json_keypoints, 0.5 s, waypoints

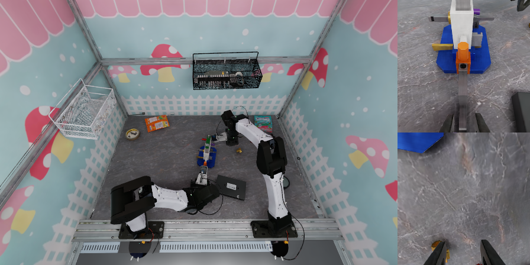R 455 -152 59, 19 -6 -98, 98 2 19, 37. L 229 19 61, 85 -16 -50, -19 -98 0, 22. Camera -125 46 876, 63 -1 -78, -1 -100 0
{"right": {"points": [431.9, -144.8, 176.9, 427.1, -152.9, 53.9, 483.4, -151.6, 65.0]}, "left": {"points": [126.7, 38.5, 120.9, 224.6, -1.6, 60.5, 232.6, 39.3, 60.6]}}

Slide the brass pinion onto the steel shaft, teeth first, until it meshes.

{"right": {"points": [420.5, -150.0, 162.6, 399.0, -187.0, 46.7, 457.1, -180.2, 48.6]}, "left": {"points": [126.7, 38.6, 120.9, 224.6, -1.7, 60.7, 232.6, 39.3, 60.8]}}
